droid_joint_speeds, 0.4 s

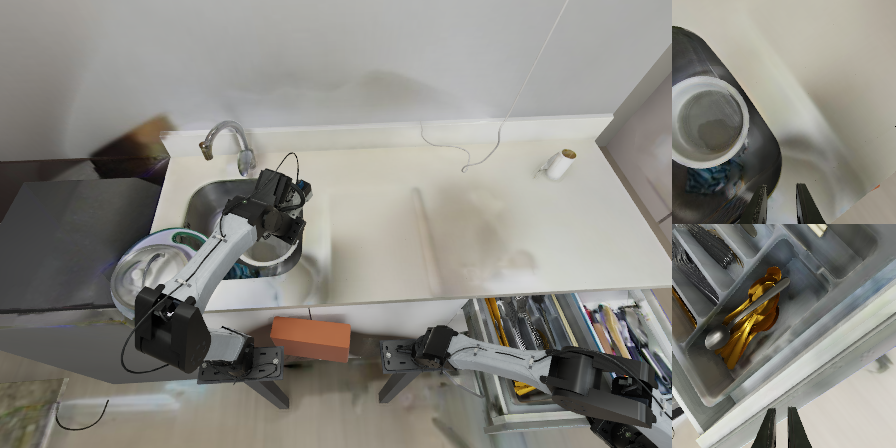R joints -122 139 108 -73 -22 -81, -162 -606 184, 43 -1 -90, -62 -72 -29, 9. L joints -24 76 66 -51 6 10, 290 80 366, 39 -29 -87, -58 -81 0, 20. Camera -196 -1 1122, 55 -3 -84, -5 -100 0

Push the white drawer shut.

[-0.12, 0.16, 0.23, -0.12, 0.02, 0.09, 0.90, 0.00, 0.00, 0.00, 0.00, 0.00, 0.00, 0.78]
